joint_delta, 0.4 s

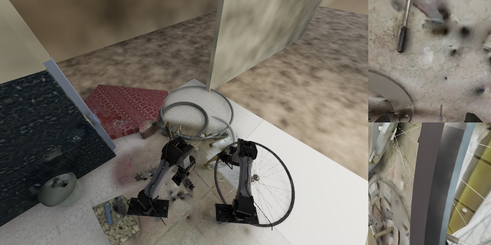R joints -12 171 81 33 -32 31, 462 -230 119, 55 43 -71, -35 -66 -67, 19. L joints -37 138 50 -6 -2 92, 213 83 198, -4 9 -99, -77 64 9, 68. Camera -120 32 1276, 62 4 -78, 6 -100 0

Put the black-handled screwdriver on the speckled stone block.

R497500495489505465481 L453646571622467586501
